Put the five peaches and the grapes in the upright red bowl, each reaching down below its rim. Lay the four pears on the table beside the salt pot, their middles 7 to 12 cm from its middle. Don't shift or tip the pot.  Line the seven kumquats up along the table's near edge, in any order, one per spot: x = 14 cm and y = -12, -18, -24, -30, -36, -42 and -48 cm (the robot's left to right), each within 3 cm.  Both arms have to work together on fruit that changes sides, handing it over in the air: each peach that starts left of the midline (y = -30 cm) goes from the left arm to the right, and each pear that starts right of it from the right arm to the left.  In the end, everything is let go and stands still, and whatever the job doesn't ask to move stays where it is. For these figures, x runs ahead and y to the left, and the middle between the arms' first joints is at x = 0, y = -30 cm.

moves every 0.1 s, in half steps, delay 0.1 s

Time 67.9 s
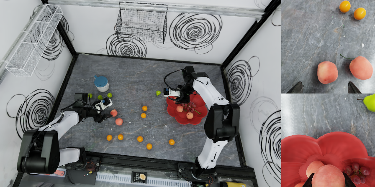C561 R562701349480598500507502600034 L461704332566567532544500410062

hold
hold
hold
R498498504
hold
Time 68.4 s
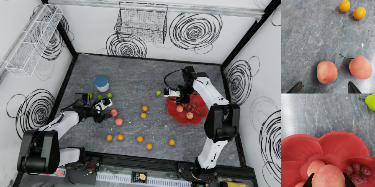C561 R562701349481598499507502600034 L461705331566568532544500410062

hold
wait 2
R498518500 L512522505
R496536502 L523546510
R496552502 L529566514
R496564498 L526568524
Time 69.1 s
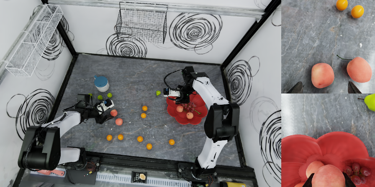C561 R562702350481598500507502600034 L463709330568568528542496409062

R496554498 L517544537512494503500
R496538500 L508524542516494503500
R498522502504502502524 L499506538516494505460
R498514500502502502524 L495502531512494505460
R500496496500504502517 L494502523508494505476
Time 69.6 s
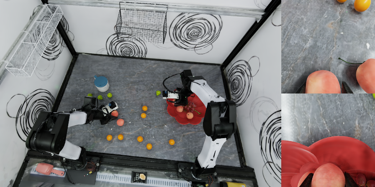C561 R562709350481598500507501600048 L467717331569567528541495409042

R501474494 L494504519506494505485
R497440490503530514500 L487488513506496505485
R495406484504554526500 L479472508506496505486
R476390474506582544500 L482436498506504497490
R465392461503602560500 L487402489509512489490
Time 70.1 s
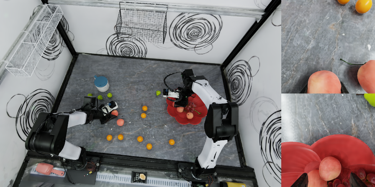C561 R561704349476597503520502598056 L467715332569567529542497409037

R446426452494606573500 L530394479508526479490
R432450460489604581500 L574400468508536471490
R425462470483596588505 L613428458503542466490
R424458476482590592505 L635442460503542462490
R422450483476578594500 L644444476507538459490
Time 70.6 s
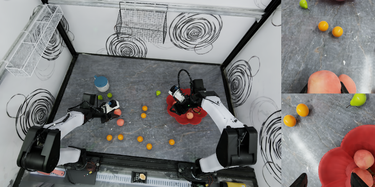C561 R554696335450585518569526567060 L477701326580557519525497403037

R422442483474568599500 L647444487508534457490
R422438483466556599500 L642442496510532457490
R422438475462544598500 L639434502514530455490
R419434473456530596505 L610430515517524458490
R419432467454518592505 L584432517519518462490
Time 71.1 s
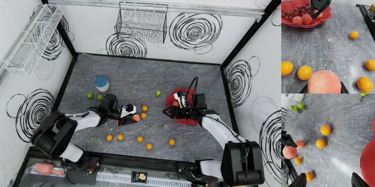C561 R543695327425559528565573521062 L504698318592539496499491400037

R419434465457502580500 L550442520518510472490
R419434463462490567500 L528454520514504481490
R419444471478476548500 L517462517511502487490
R426462476489468533500 L513470515511502489490
R439474485500474520500 L511474515509502491490
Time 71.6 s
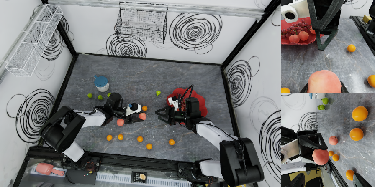C561 R528690321408535516534594492065 L510693319595530492494495400037

R450472498509482515500 L511474513509502491490
R466466503515490513500 L509480511507502493490
R480468506515494511500 L505488508506500496490
R488468505515496509500 L502496504
R490472505513496509500
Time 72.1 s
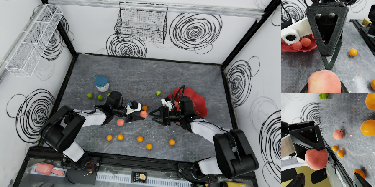C561 R522691319405531508530595490065 L512690321596526492492499400037

R490472503513496509500
R490472503515496509500
R492476501513494507500
R494482501510496505500
R498486498506496503500
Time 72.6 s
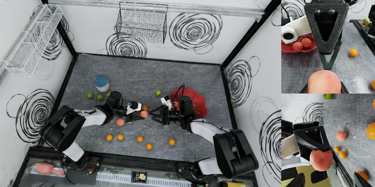C561 R521689320404528508528596493065 L512690321596526493492500400037

R498490500506498501500
R500492500
R500494502
R500494500
hold
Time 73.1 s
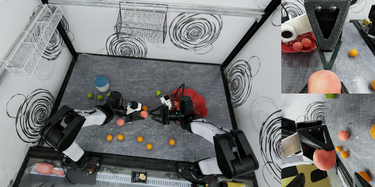C561 R521687320404527508527596495065 L512690321596526493492500400037

hold
hold
R500504500
R500504500
hold
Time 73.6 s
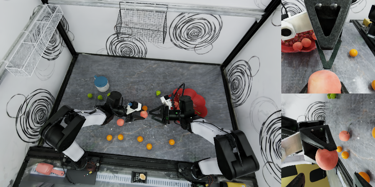C561 R520687320404527508527596497065 L512690321596526493492500400037

R502504500
hold
hold
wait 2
R478504504
R456506506
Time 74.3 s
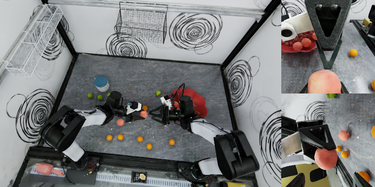C561 R520687319404527507527596496065 L512690321596526493492500400037

R441510509
R437514517
R454514524498508500500
R468508525500510502500
R486504523500510502500
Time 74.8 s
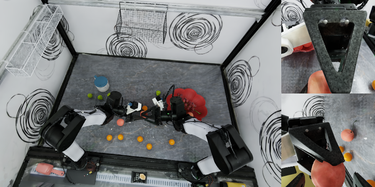C561 R510689318404528504528596497065 L512690321596526493493500400037

R494502521500510502500
R497504516500508500460
R497506512500506500460
R497508510500504500475
R497502508500504502487
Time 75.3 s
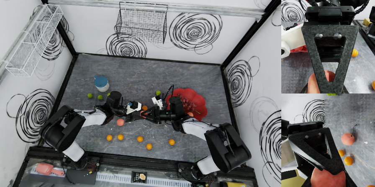C561 R509689320404528506527596496036 L512690321596526493493500400037

R497502508502504502487 L500502498498500502524
R497500508502504500487 L500502496500502500524
R514496505 L486496497500502500518
R534496499 L468490503
R564492495499506484490 L446486503497490508500
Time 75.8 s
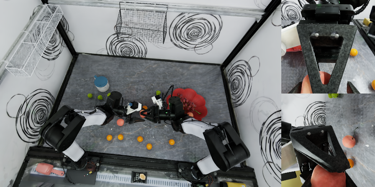C561 R509689321404527508527596497036 L512691321596527493493498400059

R587486489499510468490 L428478504495482516500
R601490485501516442490 L446486501491464533500
R605504487501524420490 L466510501484450550500
R617534484494530402490 L486538505475436562500
R634556477487536391490 L493552513472426567500
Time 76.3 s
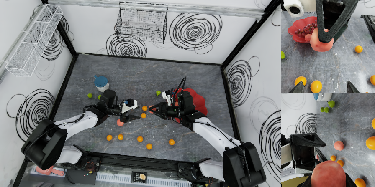C561 R522681325414546523548588500036 L505686322591540508510497401059

R648566473484540385490 L493544531474418568500
R656558473486540383490 L487534541480414568500
R658546472488540385490 L484530544485420561495
R660534474492540384490 L479540540487426555495
R657532479493536396490 L473550532489444541495
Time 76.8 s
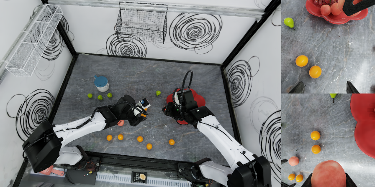C561 R543687326465586538588544482036 L510691323563572530548495412057

R655534481494534406490 L474546528494462527500
R631546485490526433490 L482542528499476514500
R605548487490516455490 L496538526503484506500
R573554484488508473490 L504534526504490502500
R553556483488504481490 L510530525506492497500
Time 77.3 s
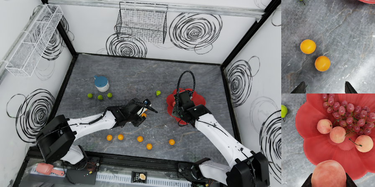C561 R562692328508591542594507468036 L508702325544583534562499422054

R533540483491500487490 L506518522506494496500
R525526482491498491490 L501508516506496496500
R525516482491500491490 L497502512506496497500
R524516480491500491490 L497500508
R524516478489502491490 L495502508
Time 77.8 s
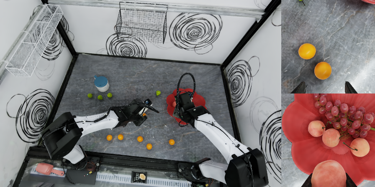C561 R564696328510590542595504468036 L510705327545582536563499422054

R524518476489502491490 L493502509
R522516476489502493490 L493502507
R516514479489500493490 L494502504
R511506485494500497490 L496500504
R503500492 L498498504
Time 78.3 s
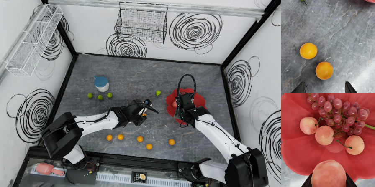C561 R567698326514591538594500467036 L509706328544582537564501423054

R502500496
hold
hold
R498496502
R498496502
R498496502
R498496502
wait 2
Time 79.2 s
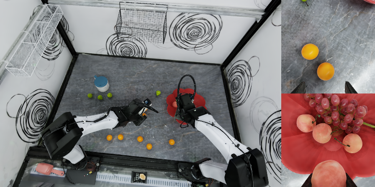C561 R568698325514592537594499467036 L509705328544581538564501423054

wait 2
R498518502 L504524506
R498536504 L511546511
R499552506 L515568515
R499556512 L519578514
R498546518 L519556514
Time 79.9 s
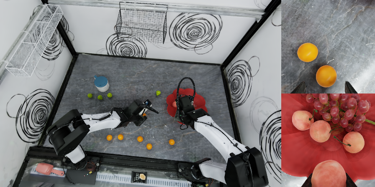C561 R568703324514592537594498467036 L510713329543583537565501424054

R498534518 L521532514501500494500
R495518516502498502522 L517510513503500494461
R495514512502498500522 L515502509501502494461
R496496504500498500517 L508504503502502496478
R496480496 L506506501500502498486
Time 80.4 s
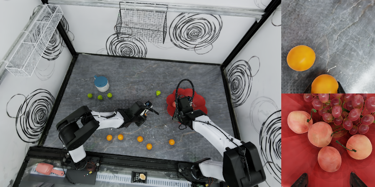C561 R568706326514591538594499466056 L511718331543582538565501424029

R484448499502498498500 L502490496500502500486
R473414508506498497500 L497474492498504500486
R448410545512500497500 L480442472496514504490
R430428568514500495500 L468406453495526508490
R419470589511502493500 L449398420493542513490
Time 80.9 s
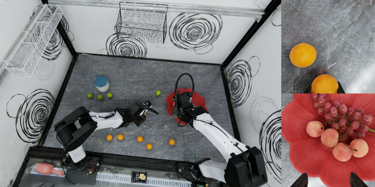C561 R563695330514589543595501468057 L510714330544582537564501423029

R416504601509504491500 L435416393492556519490
R415514612511506491500 L425460368486564525490
R410508622517506492500 L415496353483568532490
R410504624520506496500 L415522349481564532490
R412504622520504496500 L423526352482558528490
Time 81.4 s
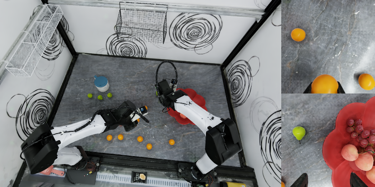C561 R546695350518586547595497469057 L499699313547585523540503408029

R434516596514504497496 L444534382488542519490
R452524574510504497500 L460538413491526513490
R476538544506502497500 L480542450493514509490
R487544533 L494540472494508504490
R492546527 L505520488498506500490
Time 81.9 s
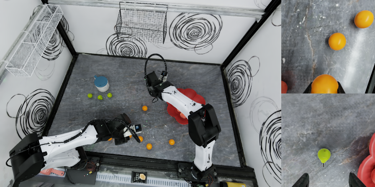C561 R537699365520583552594497467054 L490706296541591509521501402029

R496550524 L509510493500506498490
R495544516 L507502491
R499536510 L505502492
R499526508 L501502490
R501520508 L501504490498506502490
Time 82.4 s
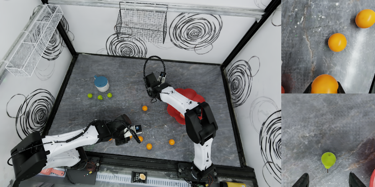C561 R535703368519582554595499467054 L491707296542590510520501402029

R501522506 L499504490
R503522506 L499502492
R502520504 L497502494
R502514502 L498502496
R502504502 L498502496
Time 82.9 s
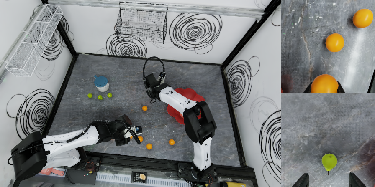C561 R535705368520582553595498468054 L491708295542591509519501402029

L498502496
hold
hold
hold
hold
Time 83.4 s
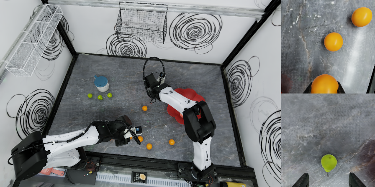C561 R535706369520582554595498468054 L491708295541591508518500402029

hold
hold
R503524508 L502518500
R507548515 L504536502
R510568521 L508552501
R510574523 L515552507
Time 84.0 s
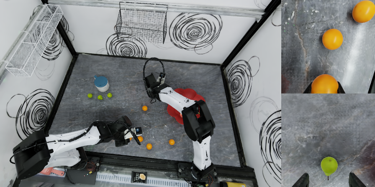C561 R536709370521582553594497467054 L490712294539592506518499402029

R502554520 L521534510503498492490
R494530519 L523516514505498490490
R491510513504498506460 L521502514505498490519
R491500509503498506460 L517498511505498492519
R492500505500498504479 L509482507503496492515
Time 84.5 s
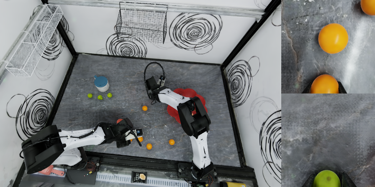C561 R538719372522582553594496467031 L491718294539592506517499401039

R494502503498498504487 L500466504501496494500
R492486497500498504488 L493430509485484485500
R489468491500496504488 L487398513468474475500
R480432472507478509490 L493386531445458463500
R470398452513460513490 L499390536428450454500
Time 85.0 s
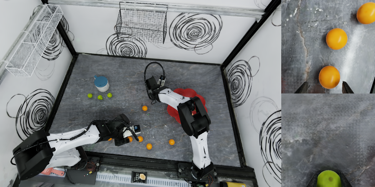C561 R538719372522582553594496467027 L490709296546589503525491404047

R452376432526436520490 L505418536414448451500
R430362436539416531490 L513434533409448446500
R410388431545402534490 L521440536407448442505
R398414432545396534490 L526434544410446437505
R392428431547392536490 L531424560414444433505
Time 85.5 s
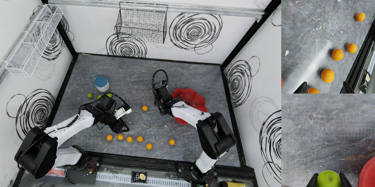C561 R537706356493577563600506503027 L488699306570570486548439437050

R390426429549390538490 L530418570418444431500
R391416425554388540490 L532424570426450438500
R393406423556388541490 L531434562435458445500
R401402418556388543490 L540448547457474462500
R404404410556386543490 L546456540476486472500
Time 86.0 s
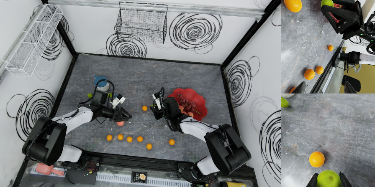C561 R524704340444562555578517561027 L492691318592537491536407491053

R412408405556386541490 L547466528490494481500
R417414399556386541490 L543478514497498486500
R434432411545402534490 L529482510501498490500
R451450424535420529490 L513488509501498494500
R470456448524446522490 L505492510
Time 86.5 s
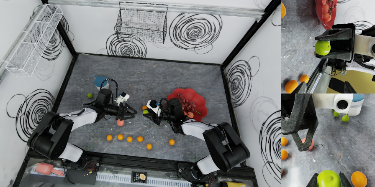C561 R512696326410538523528509596027 L499688321596528491528404500053

R479456470520464518490 L501494508
R485458483515476515490 L501494508
R487464489511482513490 L501494508
R489468491509486511490 L501496506
R489470493507488509490 L500498504
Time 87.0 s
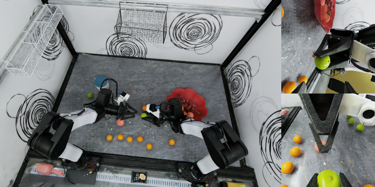C561 R509694322406532511513504599027 L500687322596527492527404500053

R492476495505490508490
R494482495503494506490
R498490496
R500496496
hold
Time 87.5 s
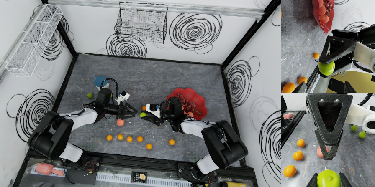C561 R508691321404527507508501600027 L500687322596527492527404499053

hold
hold
L522506498
L544510496
L562514495
L566512498
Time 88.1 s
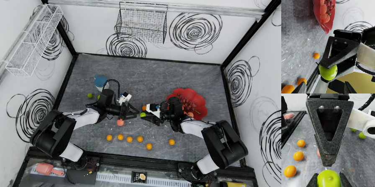C561 R508691321404527507508502600027 L504689321596527491528404500053

L549504508504494498500
L535496513506492497500
L521488516506494496500
L513486511506496496500
L507488511506496497460
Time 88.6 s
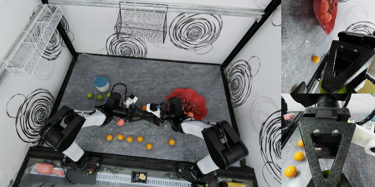C561 R508690321404527507508502600027 L511692320596528491528404501053

R500504502 L505488510506498497460
L503494508502498500476
R498496502 L503496508502498500484
R498498502502498500524 L503496508502498500484
R498498502502498500524 L503496508502498500484
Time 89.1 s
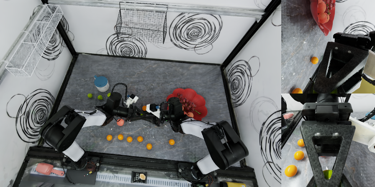C561 R508691321404528508509503600029 L512691320596527491527404500029

R514494501502498500517 L487492507
R530490499 L470486507
R554486503499506488500 L445482513507492511490
R568488502494510474500 L425472514512486523490
R558510523484522451500 L423482535520474546490
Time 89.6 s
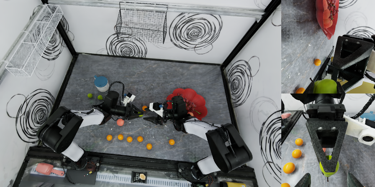C561 R514688323405529511512500599049 L507690323595531497531405501029

R542534549478532432500 L427504558524460566490
R532566570472536426500 L427530586525450584490
R532590574468536426500 L418550601524442592490
R525608554469524444500 L409554610524440596490
R519608535475514460500 L407550614526438598490
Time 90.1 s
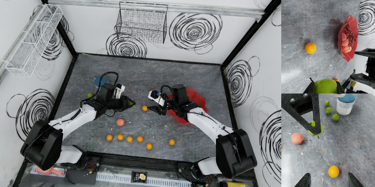C561 R519687338421556526530497595049 L495688338573561529564423500029

R509594511482506475500 L404548619528438598490
R494578504491502485500 L400542621530436598490
R486562503495500490500 L396530623532436598490
R480556506497498494500 L394520625534434597490
R488544501 L396518621532440588490
